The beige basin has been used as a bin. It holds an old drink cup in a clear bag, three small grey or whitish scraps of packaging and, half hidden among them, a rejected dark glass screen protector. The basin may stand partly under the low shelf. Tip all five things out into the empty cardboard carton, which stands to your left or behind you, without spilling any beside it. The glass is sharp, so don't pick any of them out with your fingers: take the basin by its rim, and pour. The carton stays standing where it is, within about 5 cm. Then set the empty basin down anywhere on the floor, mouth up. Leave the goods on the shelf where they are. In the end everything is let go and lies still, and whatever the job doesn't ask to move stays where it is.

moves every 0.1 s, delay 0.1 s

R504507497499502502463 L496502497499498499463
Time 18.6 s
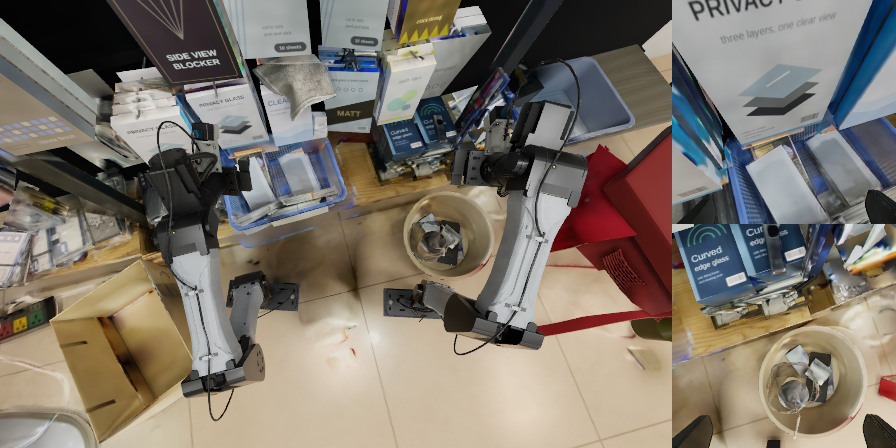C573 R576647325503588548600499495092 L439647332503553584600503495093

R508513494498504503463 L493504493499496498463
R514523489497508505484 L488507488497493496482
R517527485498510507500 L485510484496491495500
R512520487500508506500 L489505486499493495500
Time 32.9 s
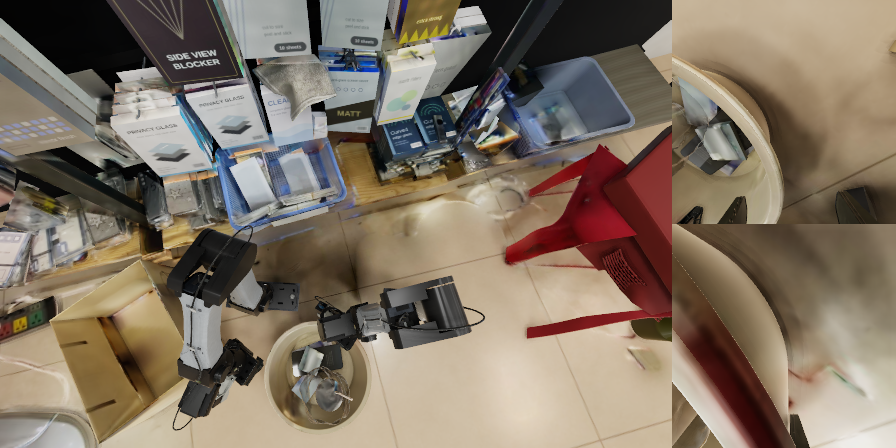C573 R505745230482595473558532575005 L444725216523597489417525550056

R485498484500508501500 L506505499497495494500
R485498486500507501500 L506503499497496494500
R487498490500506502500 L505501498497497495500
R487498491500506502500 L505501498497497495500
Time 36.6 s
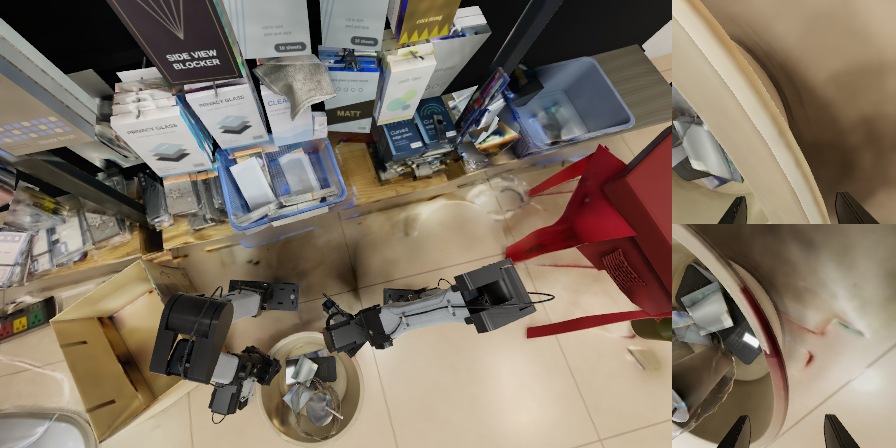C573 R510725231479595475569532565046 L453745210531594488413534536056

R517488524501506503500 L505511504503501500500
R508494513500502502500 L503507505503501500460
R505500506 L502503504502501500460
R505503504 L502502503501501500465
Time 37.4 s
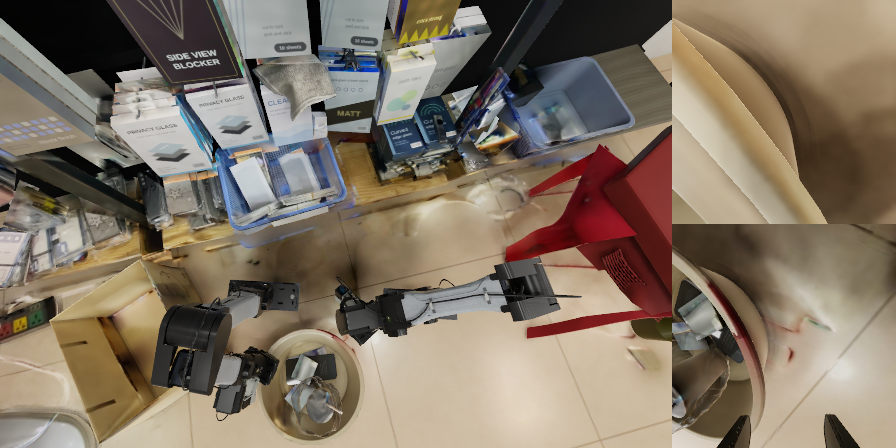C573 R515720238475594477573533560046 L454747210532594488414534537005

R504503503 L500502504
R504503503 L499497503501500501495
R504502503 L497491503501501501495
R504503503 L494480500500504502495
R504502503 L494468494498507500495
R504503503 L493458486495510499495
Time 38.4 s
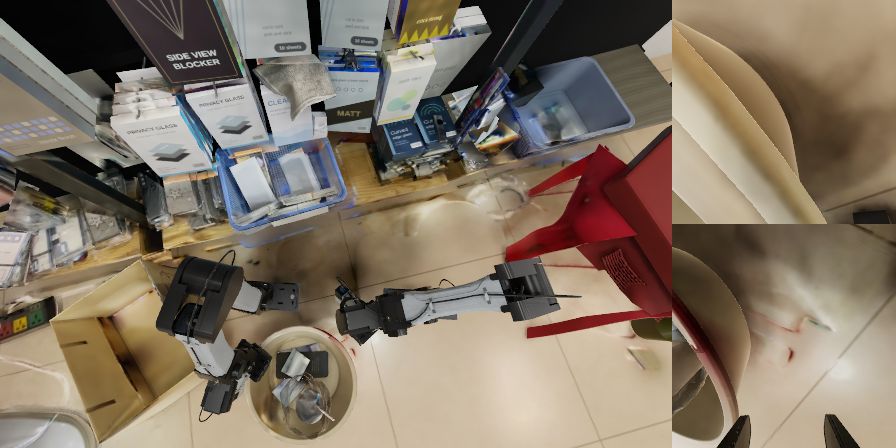C573 R515721238476594477573533560046 L449735215525597492417525550005

R503502503 L493451474489511497495
R502500502 L492453473488510497495
L492454474489509497495
L492457476489508497495
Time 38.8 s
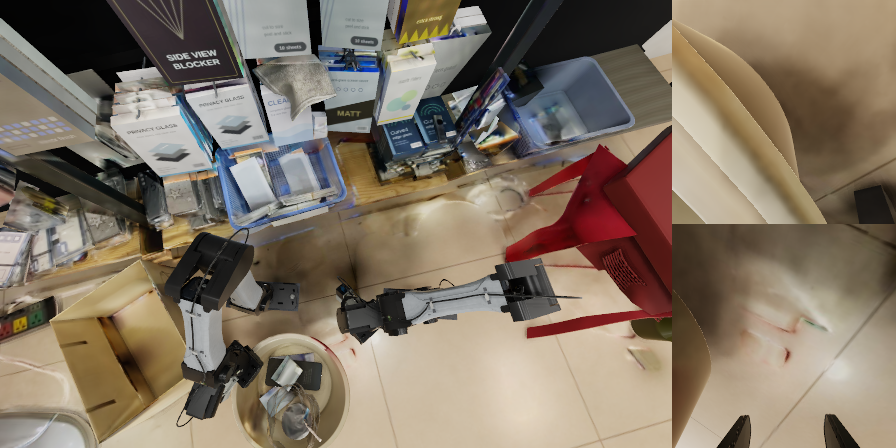C573 R515721239476594478573533560046 L445724214523597489423525559005

L493460476489507498495
L496466477489505498495
L497469478489504498495
L497470479490504497495
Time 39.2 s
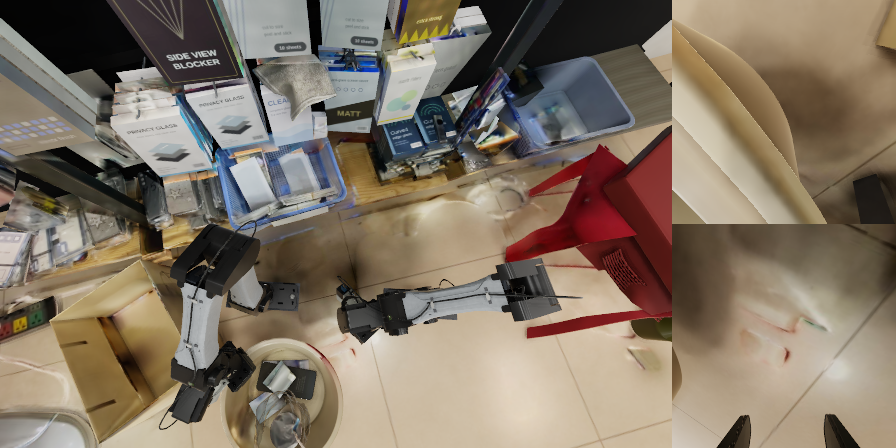C573 R516721239476594478573533560046 L442718213521597486427525564005

L497470480490504497495
L497470479489503498495
L498470479489503498495
L498470479489503498495
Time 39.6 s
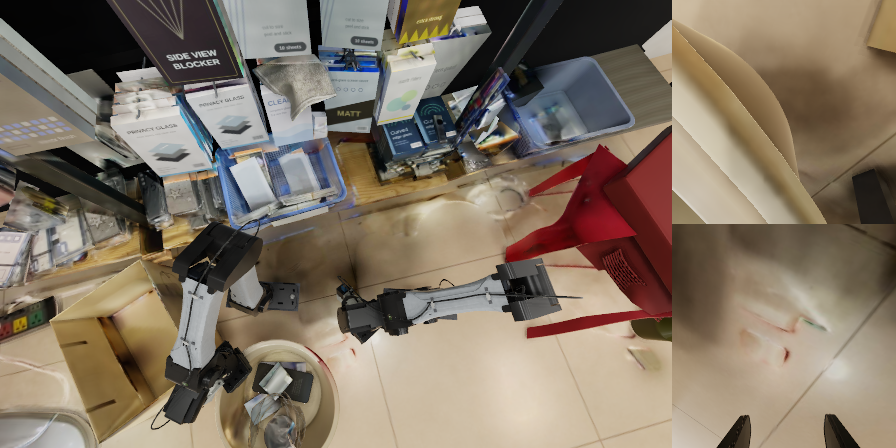C573 R516721239476594478573533560046 L441715214521597485430525566005

L498471479489503498495
L499473480489502498495
L500475480490501498495
L501477481490501498495
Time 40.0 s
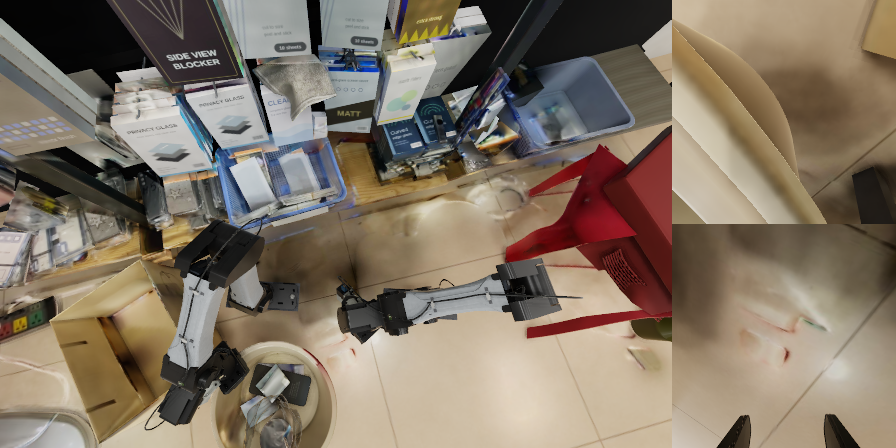C573 R516721239476594478573533560046 L440713213520597484431525568005

L501478480490501498495
L502479481490501498495
L502478481490501497495
L502478481490500497495
L502478480490500498495
L502478480490500498495
L502478480490500497495
L502479480490500497495
L503479480490500497495
L503479481490500497495
L503479481490500497495
L499471481489502498495
L495464481489504498495
L487450479487507499495
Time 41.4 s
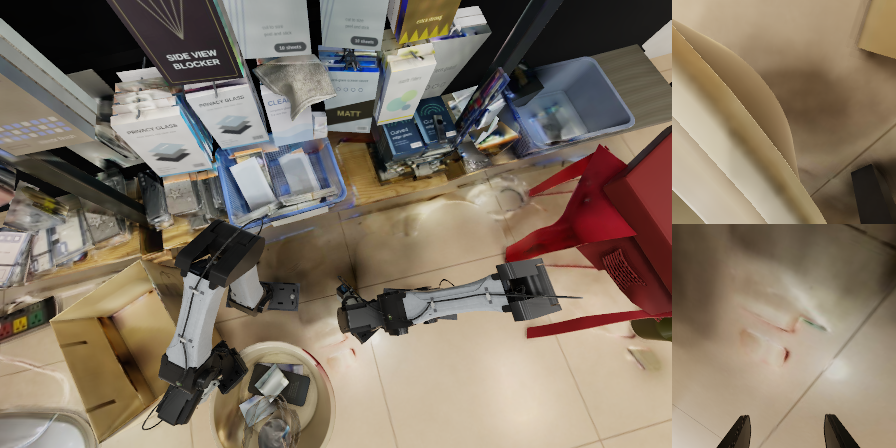C573 R516721239476594478573533560046 L439712214520597485432524569005

L481440476485509500495
L474428477482512501495
L470421479480513502495
L465419483480513503495
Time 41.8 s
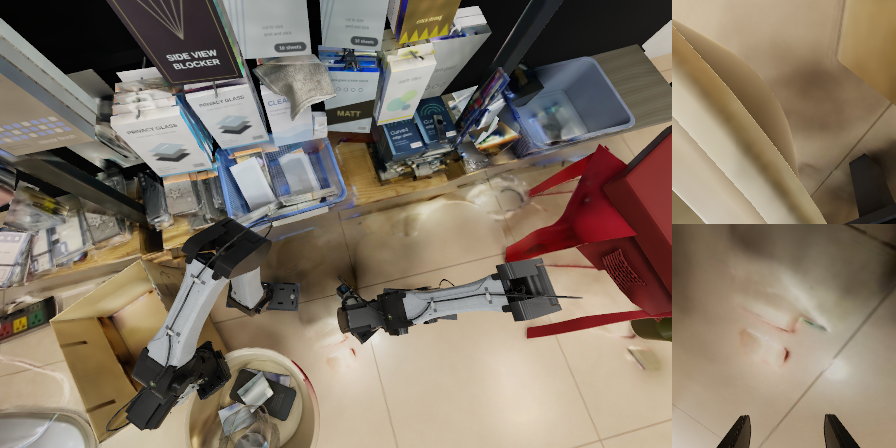C573 R516721239476594478573533560046 L430696213515597479444526578005

L463420487480512504495
L458428494482513505495
L454436499485513505495
L457450502488511504495
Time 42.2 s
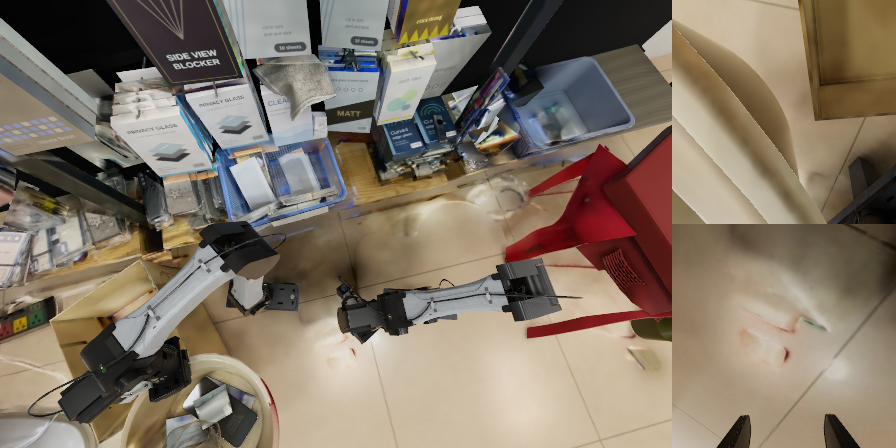C573 R516721239476594478573533560046 L416679215505595469457530585005

L461460502490508505495
L465465502490506505495
L476469498490503505495
L474471499491504505495
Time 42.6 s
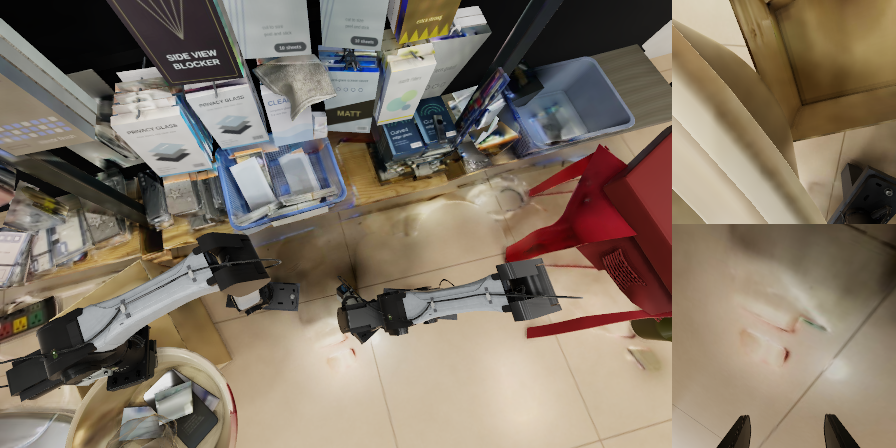C573 R516721239476594478573533560046 L402672221497595469469529591005

L471471502491505506495
L464471506492507506495
L472473502492505506495
L473474503492504507495
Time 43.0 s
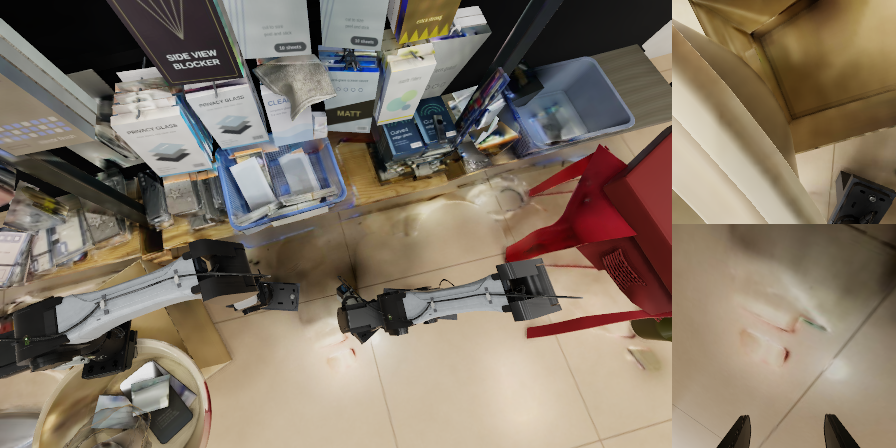C573 R516721239476594478573533560046 L392669226492595470477528593005

L470474506493504507495
L464473510493506508495
L471476505493505507495
L472476507494505508495
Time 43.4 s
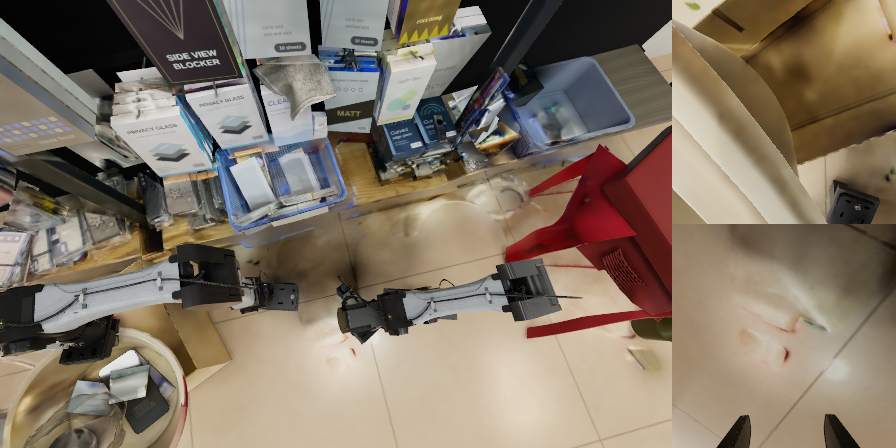C573 R516721239476594478573533560046 L382667232487595471483526595005

L469474509495504509495
L463472514495506510495
L471475509495505509495
L473475510496504509495
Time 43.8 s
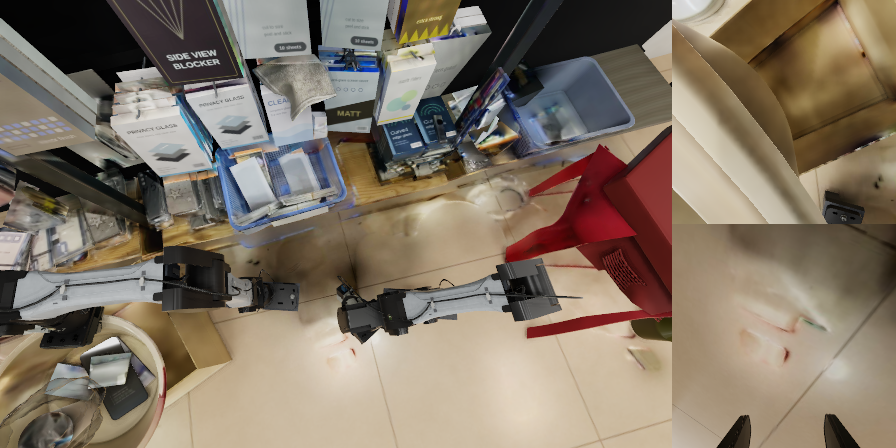C573 R516721239476594478573533560046 L373665239482595474490524597005

L470473512497504510495
L465471517497506512495
L473474512497505510495
L473474513498505511495
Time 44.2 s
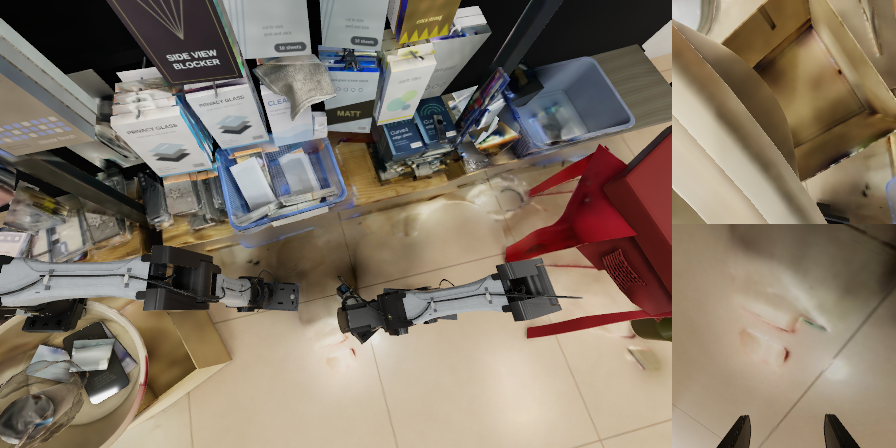C573 R516721239476594478573533560046 L364663247476595479495521598005

L469471515499504513495
L465469520499505514495
L471471515499504513495
L472471515500504514495
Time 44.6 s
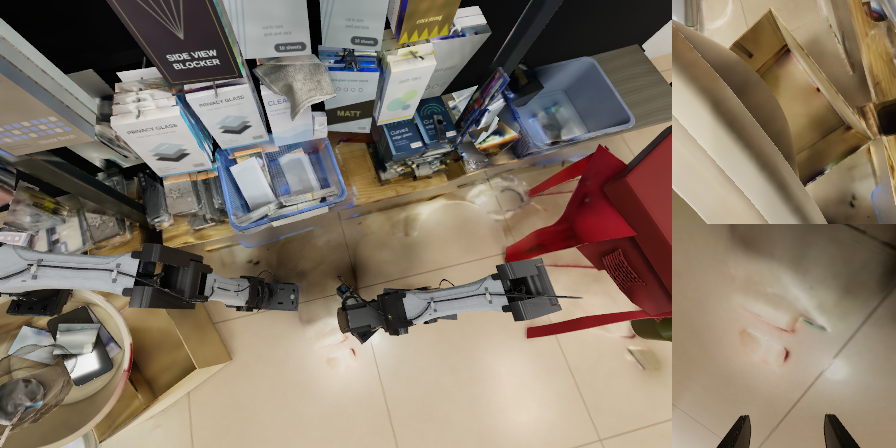C573 R516721239476594478573533560046 L356661256470594485500516599005

L471469517501504516495
L466465522502505518495
L474469515501504515495
L474468515503504517495
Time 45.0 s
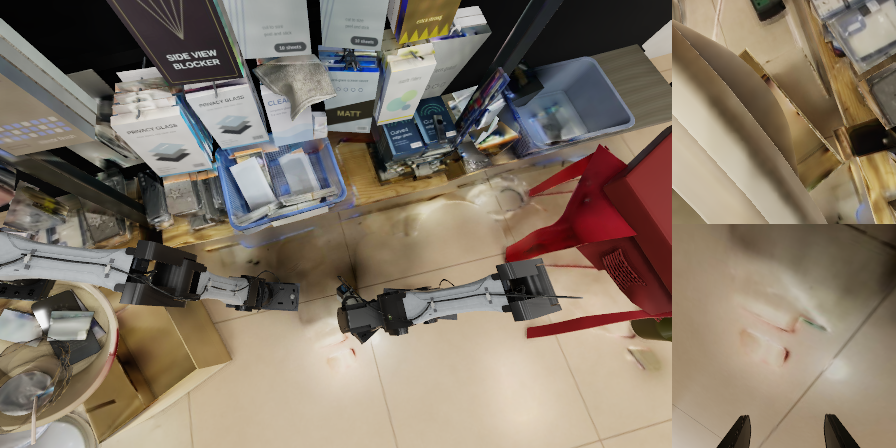C573 R516721239476594478573533560046 L348657264461592492504510599005

L472466517505504520495
L475466516504505519495
L481466517506505520495
L484466514508504522495
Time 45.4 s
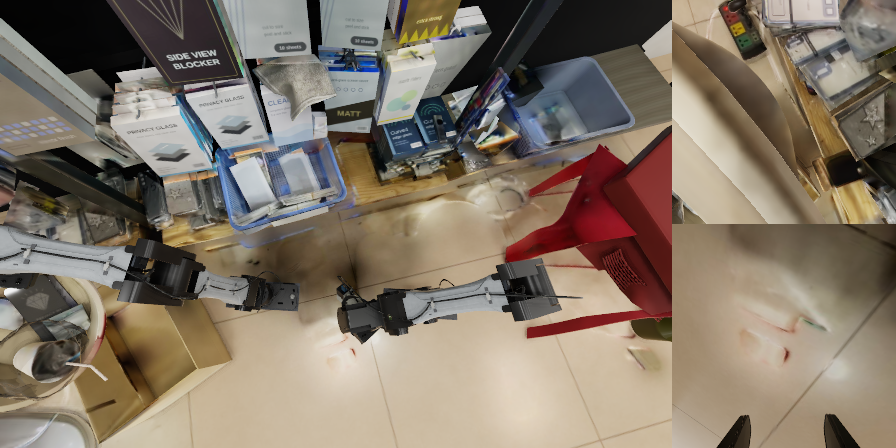C573 R516721239476594478573533560046 L339653271448585501506502600005

L493466510511503525495
L507461506512503525495
L518455499513501526495
L522451493513500528495
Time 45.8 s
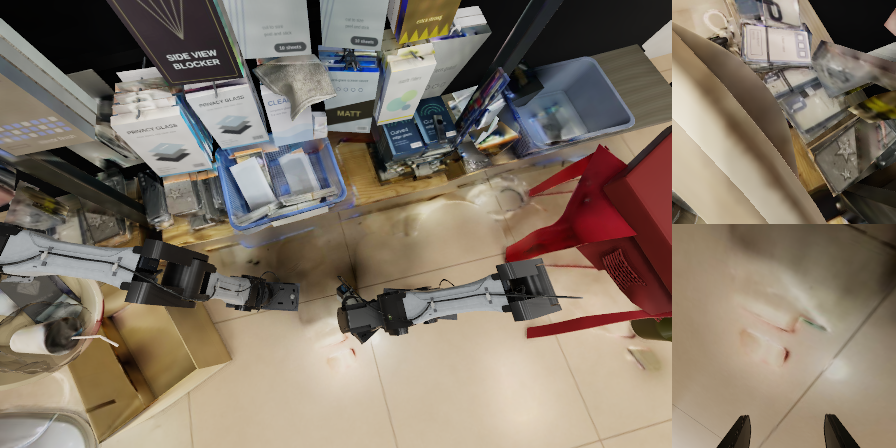C573 R516721239476594478573533560046 L335653276433573514508489599005

L526452484513498528495
L529455480513497527495
L532456478513497527495
L534456479512498528495
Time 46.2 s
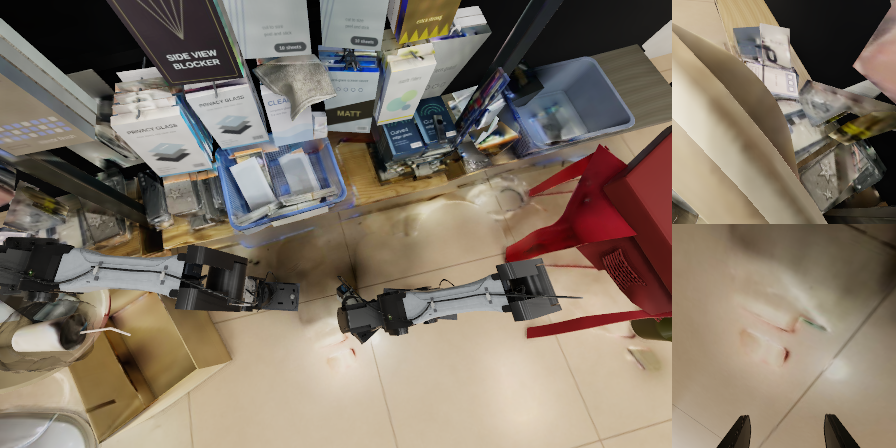C573 R516721239476594478573533560046 L341647271417553519506473596005

L537457479512499529495
L538458480511499529495
L540461483511500528495
L541463485511501528495
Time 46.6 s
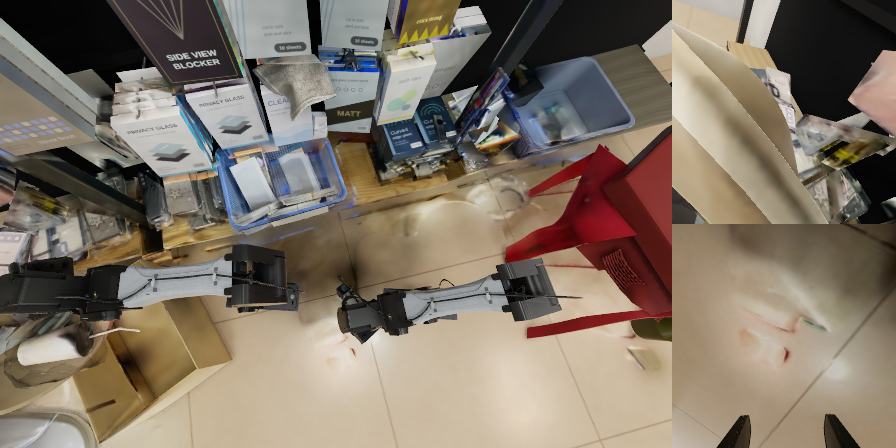C573 R516721239476594478573533560046 L350642261406529517504458591005

L542466487511501527495
L542468489511501527495
L542470491511501526495
L540474492510501524495
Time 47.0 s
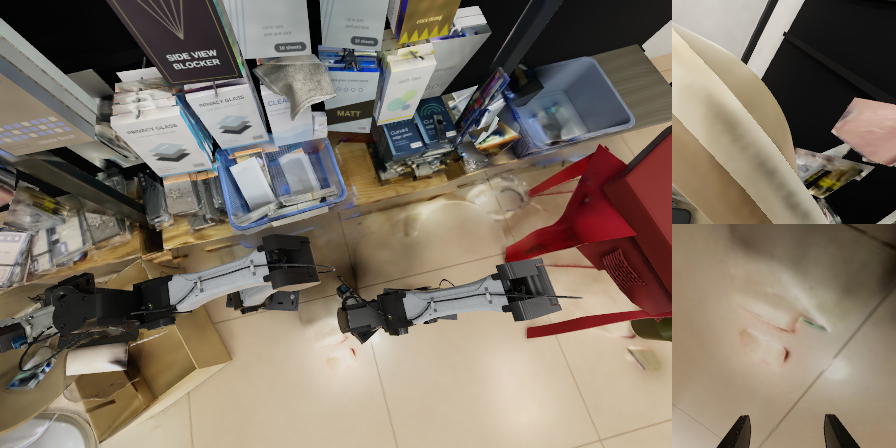C573 R516721239476594478573533560046 L362636252401496512513445583005

L529484497508502516495
L523491499508503511495
L521491499507503511495
L522488498505501512495
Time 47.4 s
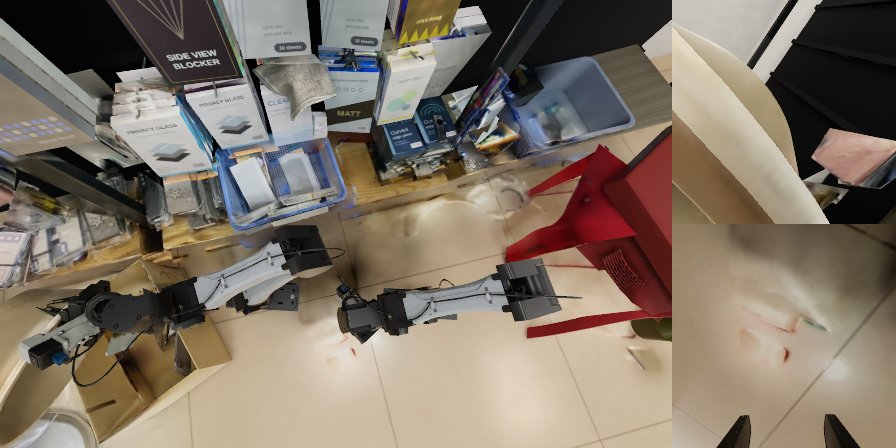C573 R516721239476594478573533560046 L369634249402481509519439577005

L520487500503501511495
L515489502501502508495
L512490501501501507495
L512490502500501507495
